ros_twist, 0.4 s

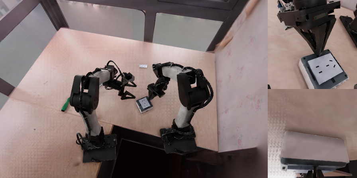R 216 -96 56, -33 46 -82, -81 -59 -1, 5. L 259 -1 103, -27 -88 -38, -95 17 28, 94. Camera -142 23 865, 48 -3 -88, -10 -99 -2

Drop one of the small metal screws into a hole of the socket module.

right_twist: {linear: {x: -0.005, y: 0.001, z: 0.000}, angular: {x: -0.01, y: 0.01, z: 0.00}}
right_gripper: {position: 0.000}
left_twist: {linear: {x: 0.000, y: 0.000, z: 0.000}, angular: {x: 0.00, y: 0.00, z: 0.00}}
left_gripper: {position: 0.094}
